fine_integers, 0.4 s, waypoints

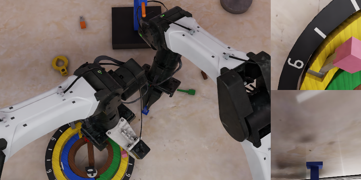R 281 -34 61, -48 29 -83, -50 -87 -1, 7. L 198 55 75, -12 -6 -99, -72 69 5, 61. Camera -6 -1 845, 39 0 -92, 0 -100 0
28127,-3383,6146,-27640,7375,8385,722,19830,5547,7489,11904,-27563,97,6143

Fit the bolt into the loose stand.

28105,-3493,4293,-27811,7471,8189,0,19830,5547,7489,11904,-27563,97,5100
